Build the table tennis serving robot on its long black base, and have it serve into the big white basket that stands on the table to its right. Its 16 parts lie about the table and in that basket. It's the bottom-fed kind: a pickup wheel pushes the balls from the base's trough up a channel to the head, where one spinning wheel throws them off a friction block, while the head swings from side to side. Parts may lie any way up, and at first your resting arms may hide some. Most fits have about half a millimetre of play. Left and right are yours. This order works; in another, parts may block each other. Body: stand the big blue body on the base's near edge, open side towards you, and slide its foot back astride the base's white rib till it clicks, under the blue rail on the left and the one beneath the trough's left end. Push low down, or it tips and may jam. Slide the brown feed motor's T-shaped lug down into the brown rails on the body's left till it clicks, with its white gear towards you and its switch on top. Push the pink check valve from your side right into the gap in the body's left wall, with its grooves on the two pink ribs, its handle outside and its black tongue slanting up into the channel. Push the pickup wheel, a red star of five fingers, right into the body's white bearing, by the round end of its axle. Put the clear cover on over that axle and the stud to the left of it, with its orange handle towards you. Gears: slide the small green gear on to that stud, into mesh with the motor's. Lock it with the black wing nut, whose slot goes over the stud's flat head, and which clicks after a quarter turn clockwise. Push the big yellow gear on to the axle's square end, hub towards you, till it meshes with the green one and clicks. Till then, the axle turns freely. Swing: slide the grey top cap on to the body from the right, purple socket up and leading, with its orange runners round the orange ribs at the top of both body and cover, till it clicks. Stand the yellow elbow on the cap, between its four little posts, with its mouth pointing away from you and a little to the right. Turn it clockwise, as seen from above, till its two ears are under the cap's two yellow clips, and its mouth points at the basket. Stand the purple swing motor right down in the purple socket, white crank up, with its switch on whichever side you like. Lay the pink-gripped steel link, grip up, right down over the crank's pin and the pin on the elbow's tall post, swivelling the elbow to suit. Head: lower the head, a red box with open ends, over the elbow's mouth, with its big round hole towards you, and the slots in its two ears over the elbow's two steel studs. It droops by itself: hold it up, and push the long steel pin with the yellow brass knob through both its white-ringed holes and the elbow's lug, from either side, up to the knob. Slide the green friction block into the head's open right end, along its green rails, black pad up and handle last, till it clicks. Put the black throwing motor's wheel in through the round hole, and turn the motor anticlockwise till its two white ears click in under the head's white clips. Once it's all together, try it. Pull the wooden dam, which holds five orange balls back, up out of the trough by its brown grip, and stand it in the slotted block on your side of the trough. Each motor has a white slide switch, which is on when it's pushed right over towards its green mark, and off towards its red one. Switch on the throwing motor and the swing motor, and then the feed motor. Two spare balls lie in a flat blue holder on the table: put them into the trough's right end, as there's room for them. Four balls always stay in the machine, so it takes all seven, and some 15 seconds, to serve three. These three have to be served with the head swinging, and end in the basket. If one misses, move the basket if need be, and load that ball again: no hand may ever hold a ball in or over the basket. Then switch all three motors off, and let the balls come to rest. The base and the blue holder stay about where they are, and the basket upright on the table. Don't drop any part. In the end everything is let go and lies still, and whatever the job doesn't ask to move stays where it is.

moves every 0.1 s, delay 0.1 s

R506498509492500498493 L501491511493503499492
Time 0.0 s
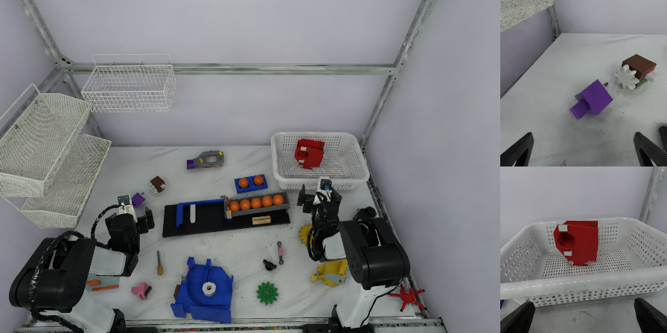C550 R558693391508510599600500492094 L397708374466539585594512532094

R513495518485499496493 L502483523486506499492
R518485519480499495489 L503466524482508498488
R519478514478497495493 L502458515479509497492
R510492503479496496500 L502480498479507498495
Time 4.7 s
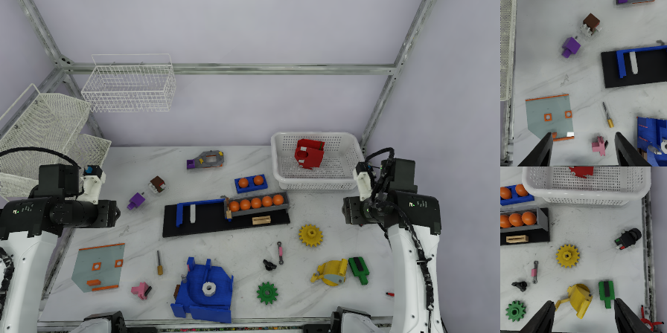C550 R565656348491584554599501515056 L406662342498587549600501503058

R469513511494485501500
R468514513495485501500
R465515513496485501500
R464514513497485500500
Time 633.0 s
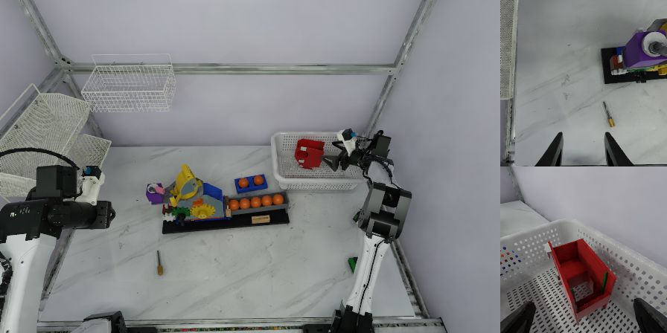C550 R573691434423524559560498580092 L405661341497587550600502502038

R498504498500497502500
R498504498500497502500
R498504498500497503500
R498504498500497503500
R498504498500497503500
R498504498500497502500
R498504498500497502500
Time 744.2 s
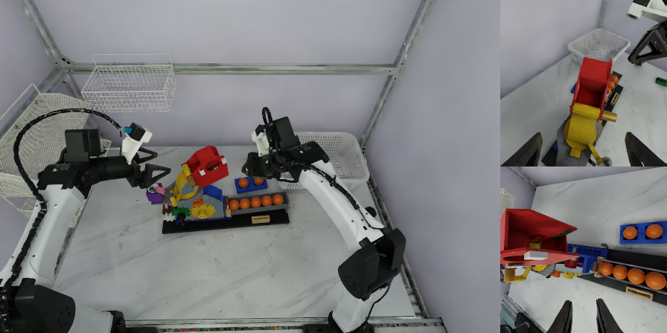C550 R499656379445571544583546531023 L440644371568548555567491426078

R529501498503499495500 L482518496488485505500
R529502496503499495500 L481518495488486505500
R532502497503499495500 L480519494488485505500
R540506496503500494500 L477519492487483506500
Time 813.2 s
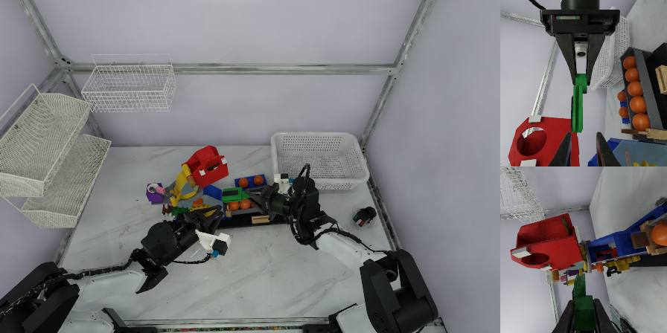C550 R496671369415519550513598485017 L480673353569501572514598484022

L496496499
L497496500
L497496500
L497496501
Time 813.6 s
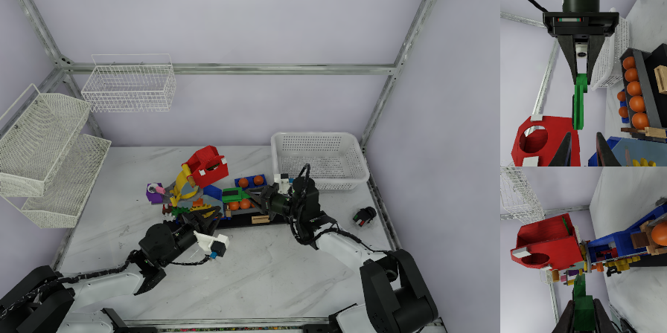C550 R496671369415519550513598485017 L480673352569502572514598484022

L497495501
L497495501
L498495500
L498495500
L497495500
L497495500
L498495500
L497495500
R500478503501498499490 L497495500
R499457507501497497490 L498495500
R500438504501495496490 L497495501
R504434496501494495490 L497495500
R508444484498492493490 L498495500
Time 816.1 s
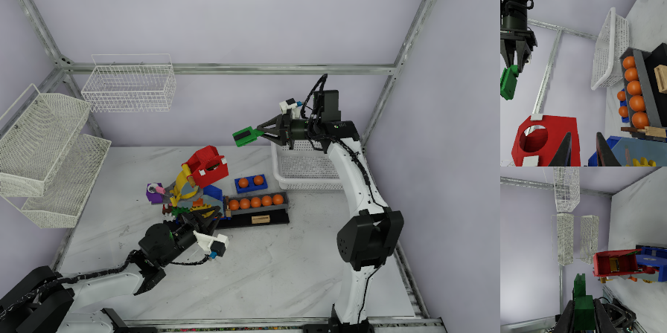C550 R503632395405521523523597507017 L479673352569501572514598484022

R501544516498491503490 L499496500
R502544517499492504490 L499497500
R503543516500493504490 L499498500
R502546514500493504490
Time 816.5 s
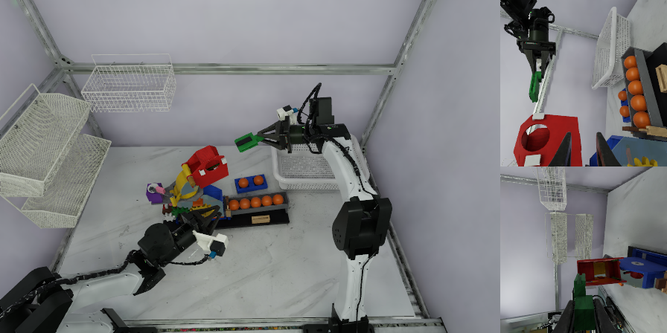C550 R504644402403519518521597509018 L479672352569501572515598485022

R501551513498493504490 L500498500
R500551511497494504490 L500498500
R500542507497494504490 L500498500
R494532499498495503490 L500498500
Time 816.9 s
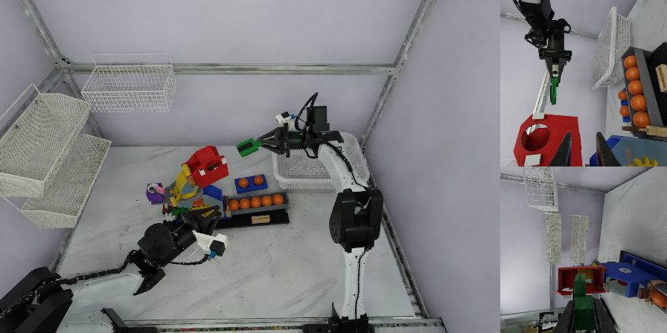C550 R504655407403517515519598511017 L479672352569501572515598485022

R489524494498495503490
R487522490497495503490
R486517489497496503490
R486512488497496503490
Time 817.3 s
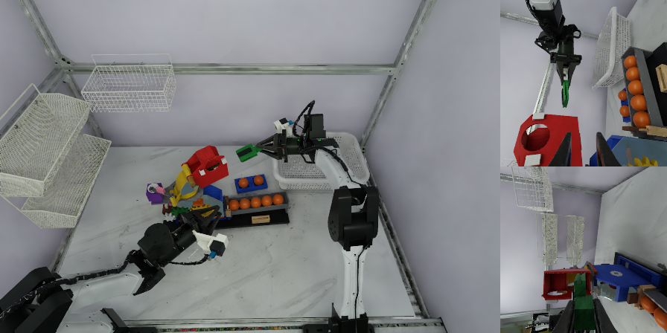C550 R503663408402516515518598512018 L479672352569501572515598485022

R487508488497496502490
R489502489498497502490
R490502489498497502490
R490505488497497501490
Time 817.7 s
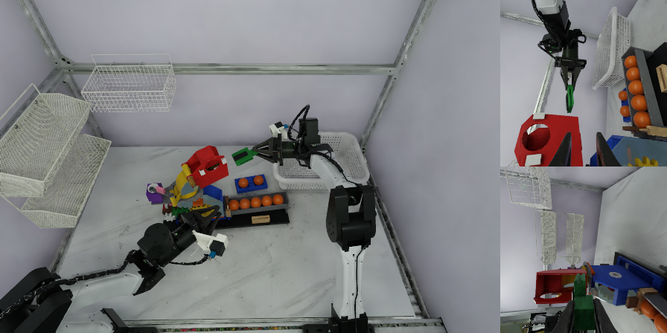C550 R500666408402514514516598513018 L479672352569501572515598485022

R492503488496498501490
R494500489497498501490
R496500490496498501490
R498497490497498500490
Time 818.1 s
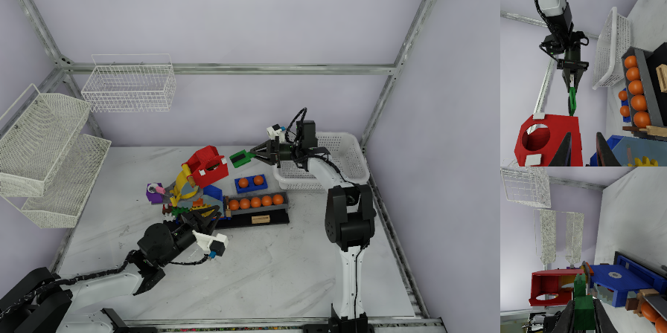C550 R498668407402514513515598512018 L479672352569501572515598485022

R498497490497498500490
R497497490497498500490
R498497490497498500490
R498497490497498500490
R497497490497498500490
R497497490497498500490
R498497490497498500490
R498497490497498500490
R497497490497498500490
R498497490497498500490
R498497490497498500490
R497497490497498500490
R498497490497498500490
R498497490497498500490
R498497490497498500490
R497497490497498500490
R498497490497498500490
R498497490497498500490
R498498491497498500490
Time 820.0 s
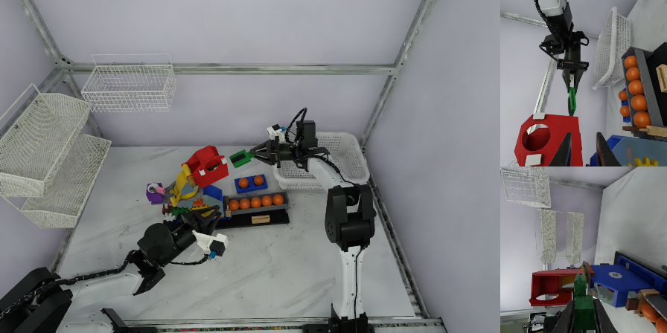C550 R498668407402514513516598512018 L479672352569501572515598485022

R498497491498498500490
R498497491
R498497491
R498497491
R498497491
R498497491
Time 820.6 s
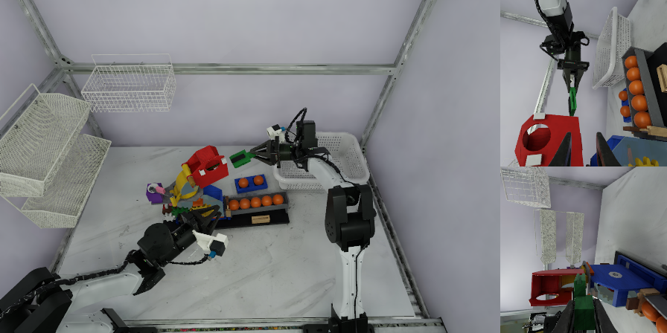C550 R498668407402514513516598511018 L479672352569501572515598485022

R498498492
R498500494
R499503496
R500505497
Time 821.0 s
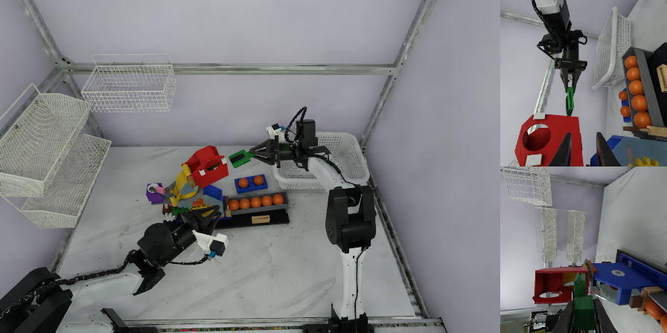C550 R498666405402514512516598512018 L479672352569501572515598485022

R500504497
R500504497
R500504497
R497504496
R495504495498499501490
R493503495
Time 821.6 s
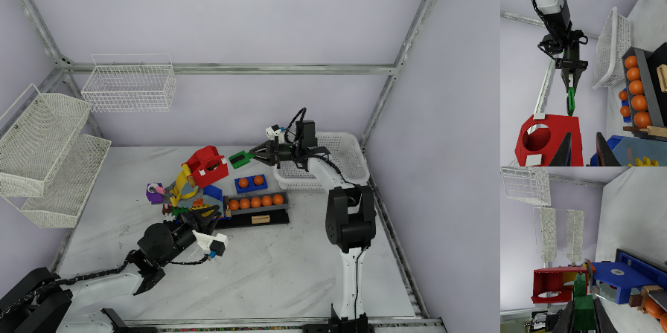C550 R498667405402515512516598511018 L479672352569501572515598485022

R492502496
R492500497
R493500498499501501490
R495500500
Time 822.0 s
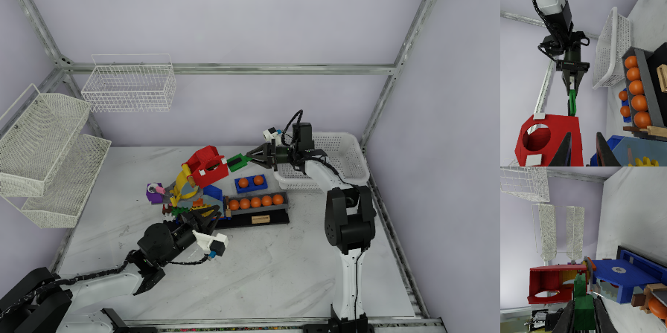C550 R495668402401514510515598510018 L479672352569501572515598485022

R498500502
R500500504
R501501504
R501501504
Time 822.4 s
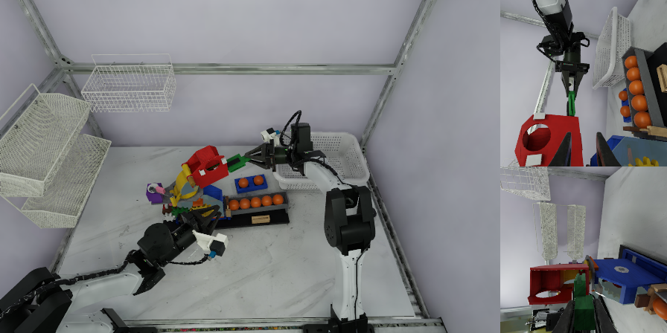C550 R494667402401514509514598510017 L479672352569501572515598485022

R501501504
R501501504
R501502504
R501502504
R501502503
R501502503
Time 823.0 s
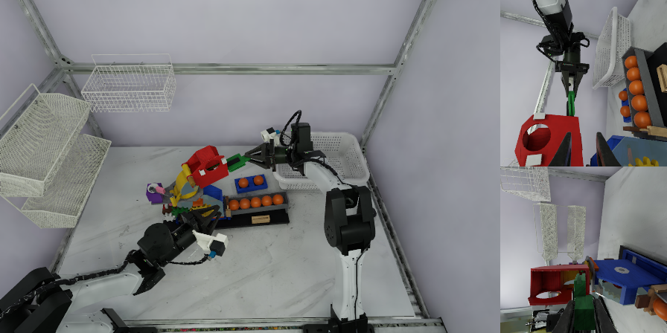C550 R494667402401514510514598510017 L479672352569501572515598485022

R501502502
R501502502
R501502502
R501502502
R501501503
R501501502
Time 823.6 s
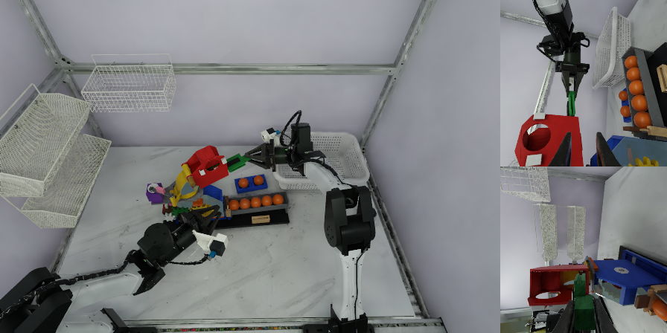C550 R494668402401514510515599509017 L479672352569501572515598485022

R501500502
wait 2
R498501501
R496502501500500500490
R496502501
R497502500
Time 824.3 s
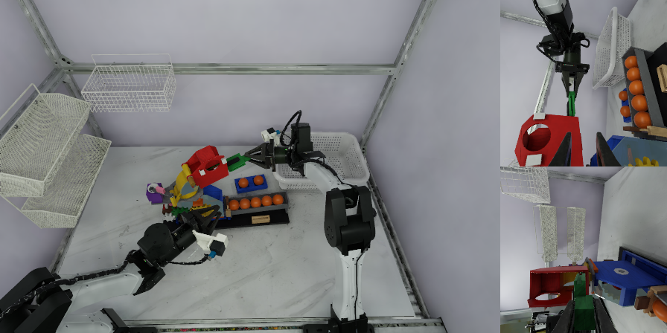C550 R494668403402514511515598509017 L479672352569501572515598485022

R497502500
R498502501
R498503501
R498503500
R498503500
R498503500
R499503500
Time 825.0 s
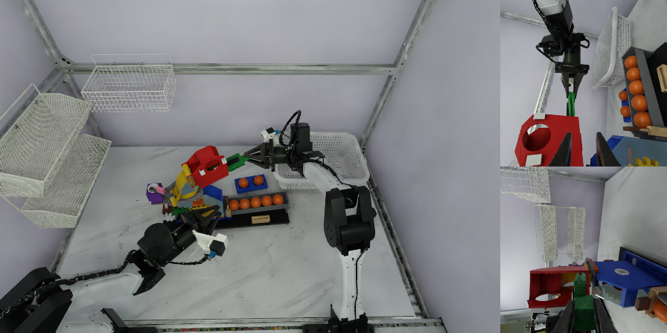C550 R493668403402514511515598509017 L479672352569501572515598485022

R499503500
R499503500
R499503500
R499503500
R497503500
R496503500500499500490
R495503499
R496503500
R496503500499499500490
R496504500
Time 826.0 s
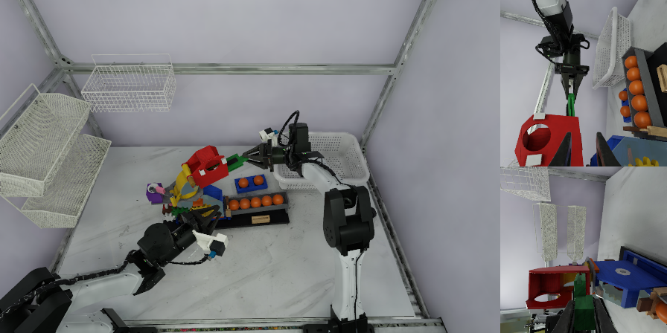C550 R492667402401513510514598510017 L479672352569501572515598485022

R496504500
R495504500499498500490
R495504500
R496504500
R496504500
R497504501
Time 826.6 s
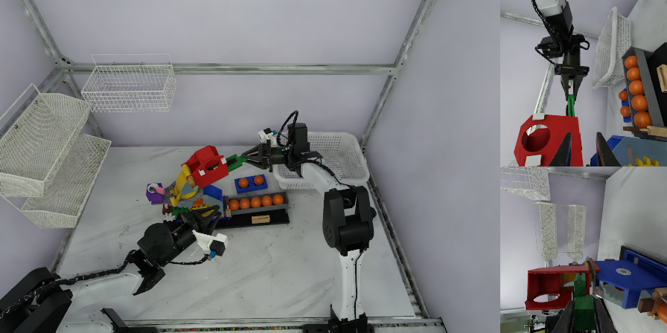C550 R491668402401514510515598510017 L479672352569501572515598485022

R497504501
R497504501
R497504501
R497504501
R498504501
R498504501
R499505501
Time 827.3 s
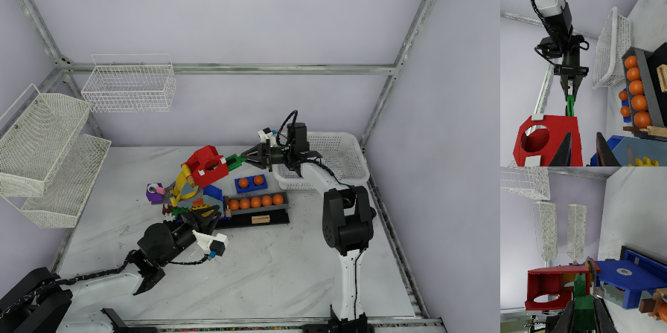C550 R491667402401514509515598510017 L479672352569501572515598485022

R499505501
R499504501
R503503502500500500490
R508501503500501500490
R511501504
R513500505500502500490
R512499504
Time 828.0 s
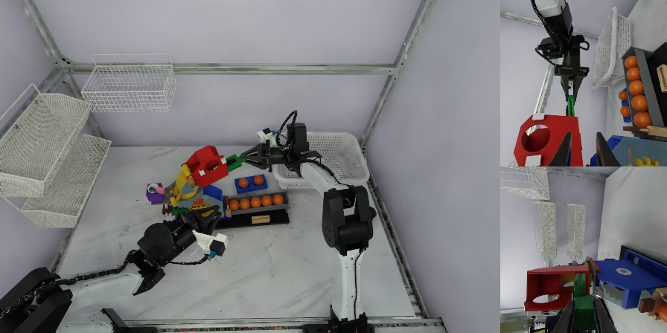C550 R491668402401514509515598509017 L479672352569501572515598485022

R514497505501503500490
R514496505501503500490
R514495504501503501490
R512495503
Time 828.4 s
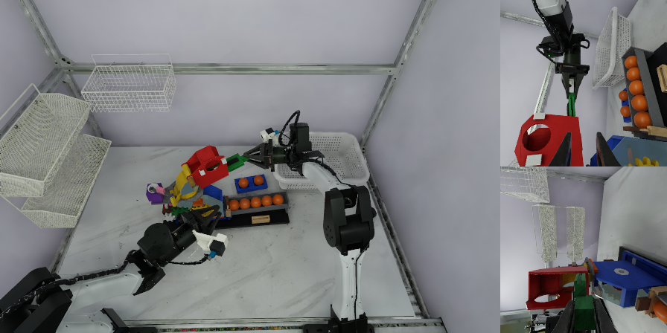C550 R494668403402514511515598509017 L479672352569501572515598485022

R509495501
R507496500
R506496499
R506496499
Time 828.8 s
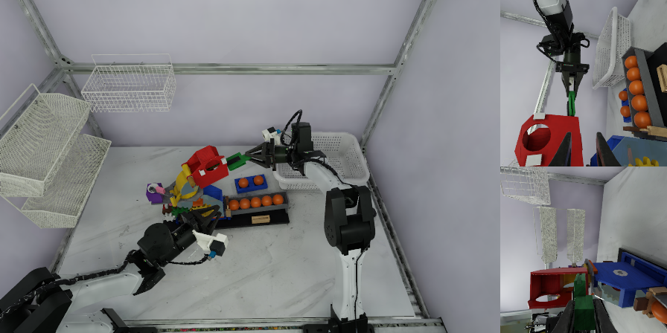C550 R494668404402514512515598509017 L479672352569501572515598485022

R506496499
R506496499
R506496499
R506496499
R504495499
R502494498
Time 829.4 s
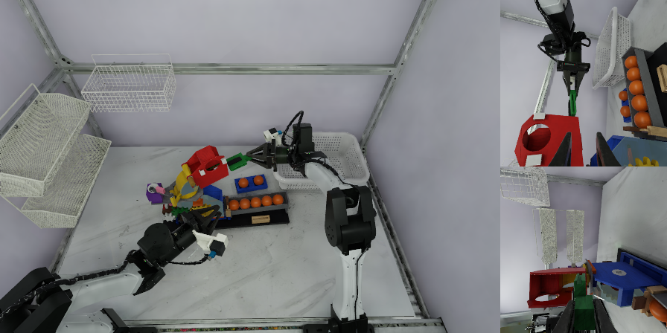C550 R496668404402514513515599508017 L479672352569501572515598485022

R500495498
R500497498
R499498499
R499499499
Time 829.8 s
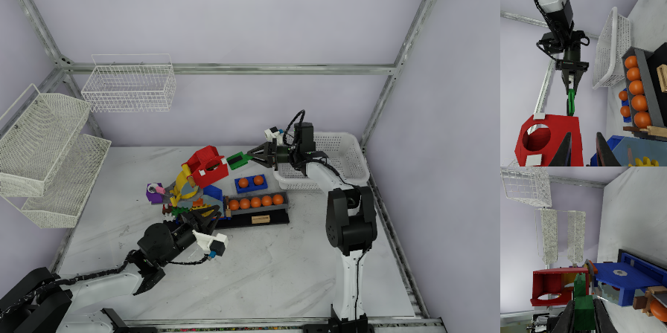C550 R496667404402513513515598509017 L479672352569501572515598485022

R499499499
R499498498
R499499498
R499499499
R499499499
R499498499
R499499499
R499498499
R497500498
R495500497500498500490
R493502495
R492502495499497500490
R493502496
R493502496
R494502497
R494502497
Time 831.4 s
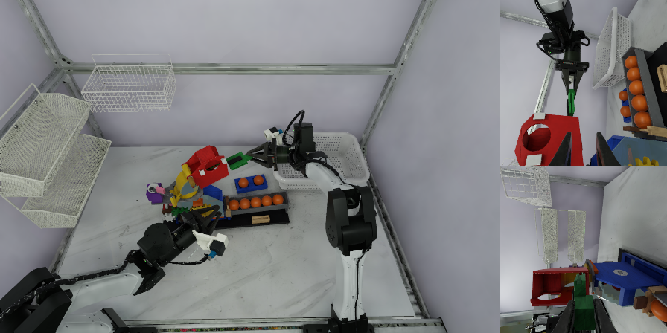C550 R496667403402513513514599509017 L479672352569501572515598485022

R495502497
R495502497
R495502497
R495503497
R495502497
R495502498
R496502498
R496502499
R497502499
R496502499
R496502499
R496502499
R497502499
R497502499
R497502499
R497502499
R497502499
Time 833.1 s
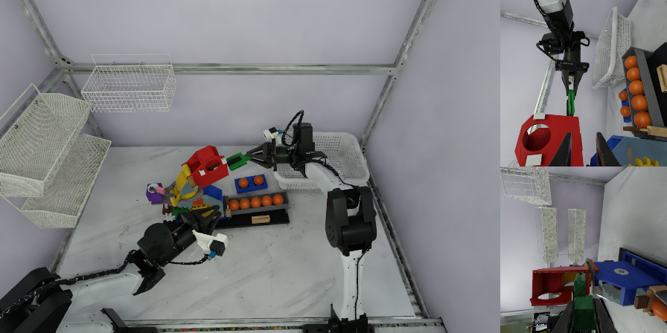C550 R495667403402513512514599509017 L479672352569501572515598485022

R497502499
R497501500
R498501501
R499501502
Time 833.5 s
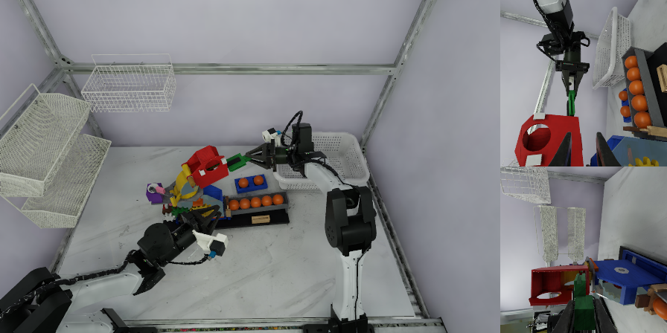C550 R495667402402513511514599508017 L479672352569501572515598485022

R500501502
R500501502
R500502502
R500503501
R500503501
R500503502
R500503502
R500503501
R500503502
R500503502
R500503502
R499503501
R500503501
R500503502
R500503501
R500503501
R500503501
R500503501
R500504501
R500503501
R500503501
R500504501
R500504501
R500503501
R500503501
R500503501
R500503501
R500503501
R500503501
R500503501
R500503501
R500503501
R499504502
R499505502
R499504502
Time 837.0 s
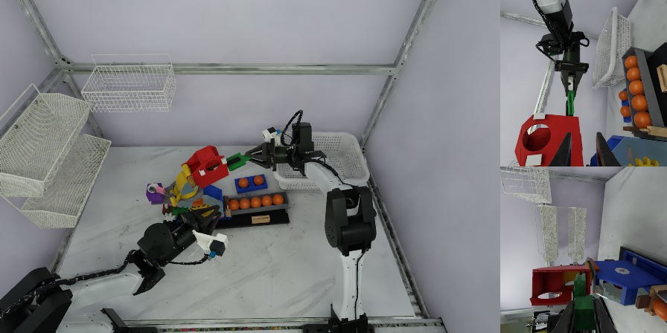C550 R494667403402513511514599509017 L479672352569501572515598485022

R499503501
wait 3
R498501500
R497501500
R496502499
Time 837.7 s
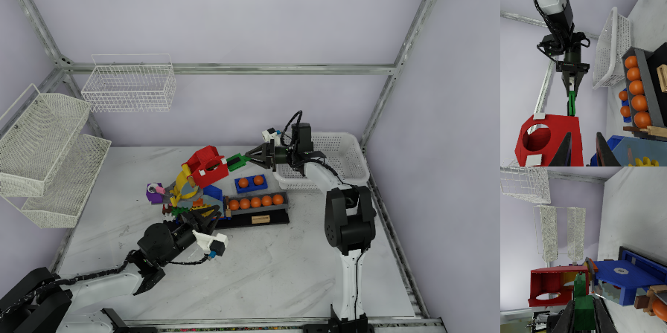C550 R494668403402513511514599509017 L479672352569501572515598485022

R496502500
R497502500
R499503501
R500503501
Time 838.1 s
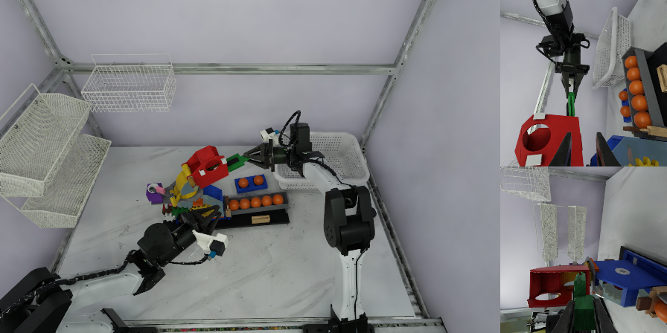C550 R493667402401513510514598510017 L479672352569501572515598485022

R501503501
R501504501
R501504501
R501504501
R501504501
R501504501
R501504501
R501504500
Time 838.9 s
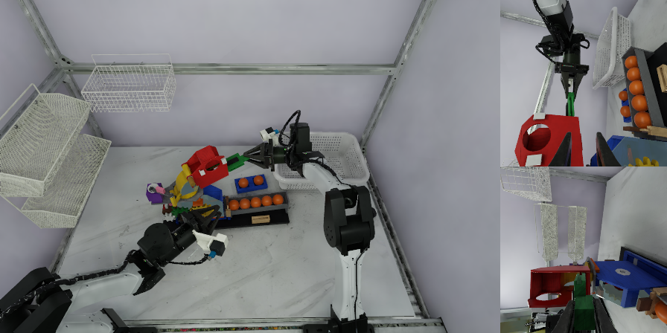C550 R493667402401513510514598510017 L479672352569501572515598485022

R501504500
R501503501
R499503500499500499490
R498503500
R497503500
R496503499
R495503499499499499490
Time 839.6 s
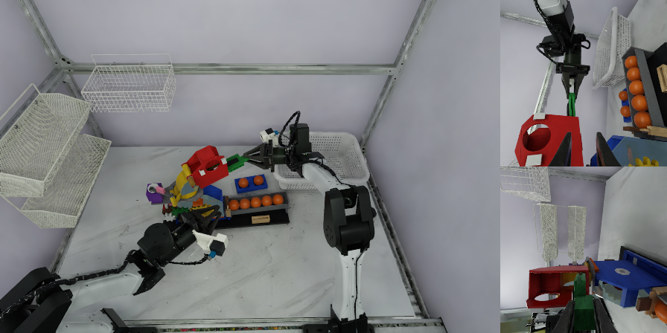C550 R493668402401513510514599510017 L479672352569501572515598485022

R495503499
R496502500
R496501500
R497500500
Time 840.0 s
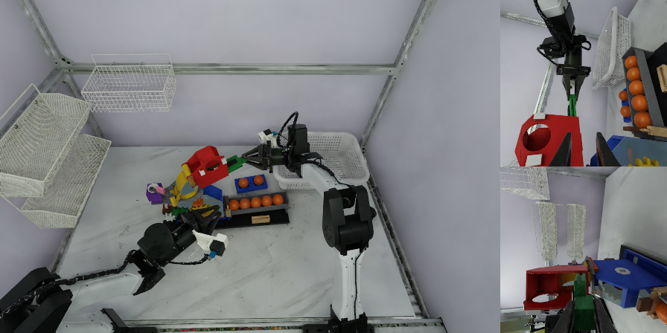C550 R491669402401513509514599509017 L479672352569501572515598485022

R497500500
R498500500
R498500501
R498500501
R498500501
R498500501
R498500501
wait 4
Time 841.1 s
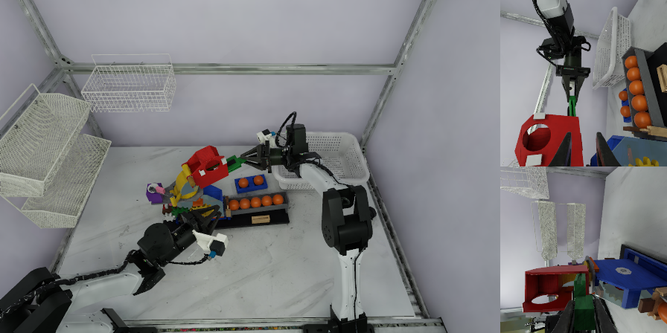C550 R490669401401514508514599509017 L479672352569501572515598485022

hold
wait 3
R495502498
R489502495
R484504492
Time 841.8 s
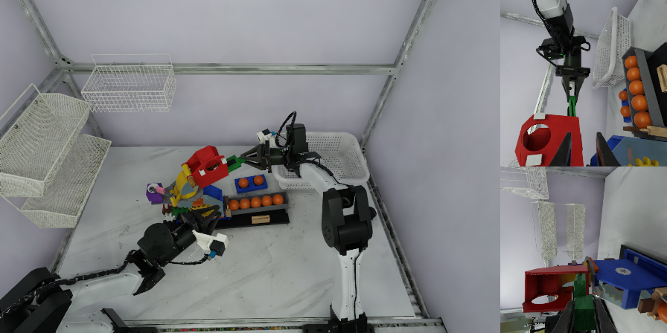C550 R490669402401514509515598509017 L479672352569501572515598485022

R480505489
R481504488
R484503490
R487503491
